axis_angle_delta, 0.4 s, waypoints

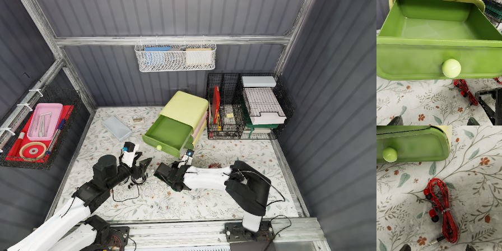R 270 -33 78, 71 -11 -70, -35 -91 -22, 48. L 263 132 199, 74 -57 -35, -58 -81 10, 54. Camera -115 -48 877, 63 -2 -78, -3 -100 0

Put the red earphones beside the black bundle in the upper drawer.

right position: 1.8 -1.4 -6.4; rotation: -0.38 0.14 0.91 2.1; gripper: 4.8
left position: 0.0 0.0 0.1; rotation: -0.48 -0.88 0.03 0.1; gripper: 5.4
